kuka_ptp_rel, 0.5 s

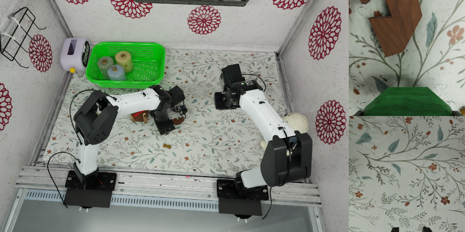R joints 16 84 65 -50 1 7, 319 -216 151, 38 7 -92, 16 -99 -1, 22. L joints -47 117 83 -57 1 13, 251 32 38, 0 0 -100, -87 -50 0, 75. Camera -164 -44 912, 48 3 -88, 6 -100 0

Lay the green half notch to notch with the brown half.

R: GRIP(21.7)
L: PTP_REL {A1 -0.20, A2 3.67, A3 6.00, A4 -2.57, A5 -0.08, A6 -20.79}
L: GRIP(68.3)
